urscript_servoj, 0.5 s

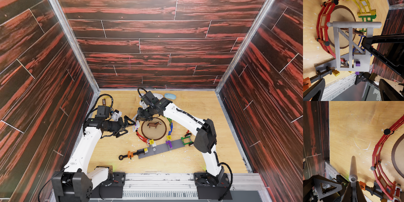R joints 49 121 115 -49 -24 48, 306 139 201, 4 65 -76, 15 -75 -64, 7. L joints -1 66 56 -55 45 -32, 239 182 211, 26 -72 -64, 22 -60 77, 83. Camera -114 51 911, 62 0 -78, 0 -100 0
servoj([0.8501, 2.1172, 2.0026, -0.8511, -0.4144, 0.8396]) # right
rq_move(236) # right
servoj([-0.0223, 1.1520, 0.9688, -0.9584, 0.7920, -0.5560]) # left
rq_move(32) # left

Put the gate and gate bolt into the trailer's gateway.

servoj([0.9570, 1.6631, 1.4702, -0.7561, -0.2991, -0.0293]) # right
rq_move(255) # right
servoj([-0.0220, 1.1558, 0.9689, -0.9584, 0.7920, -0.5560]) # left
rq_move(31) # left
